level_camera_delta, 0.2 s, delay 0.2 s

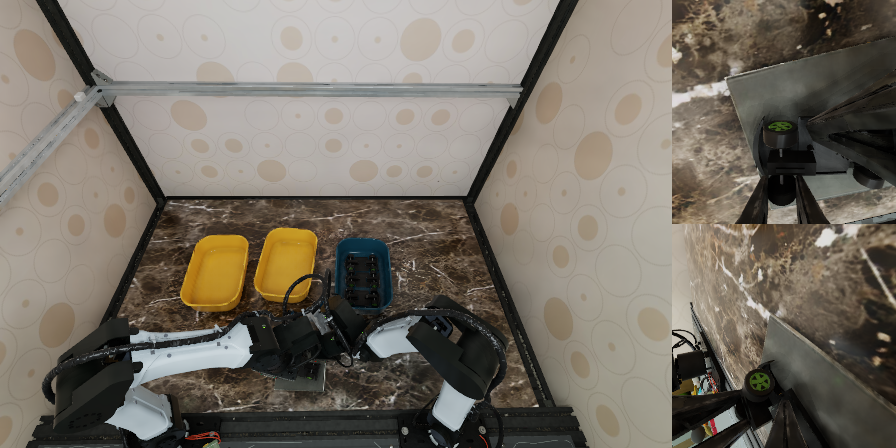R -77 846 282, -78 62 -7, 59 77 21, 0. L -115 831 252, 5 99 16, 97 -1 -23, 20. Camera 866, 1 76 65, 100 -2 0

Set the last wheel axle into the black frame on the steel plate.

R510515496497502492500 L501504499499500499495
